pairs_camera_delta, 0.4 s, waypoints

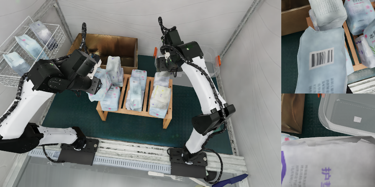R 130 -131 745, -5 2 100, 100 -5 5, 74. L -193 -42 646, 19 -1 98, 93 33 -18, 41. Camera 879, 3 -53 -85

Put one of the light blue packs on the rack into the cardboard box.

R: position x=+21 y=-38 z=+21 rotation rx=+6.2 ry=-0.1 rz=+1.5 grip=-10 | L: position x=-48 y=-27 z=+17 rotation rx=+0.7 ry=-2.5 rz=-4.2 grip=-11
